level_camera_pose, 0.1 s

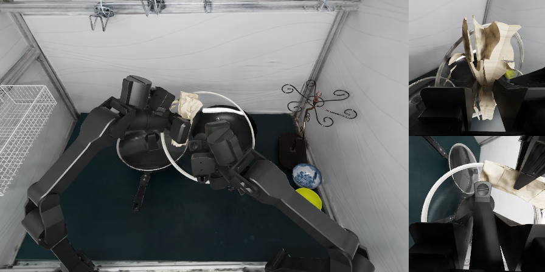R 21 547 423, -31 51 80, -9 -86 51, 27. L -59 499 489, 68 51 52, 67 -17 -72, 19. Camera 890, 0 76 65, 100 0 0
R505637356469551580491414551027 L485625372568551552567483428019

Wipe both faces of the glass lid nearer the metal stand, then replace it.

R505637356467551580491414551000 L487623374568551552567486427000
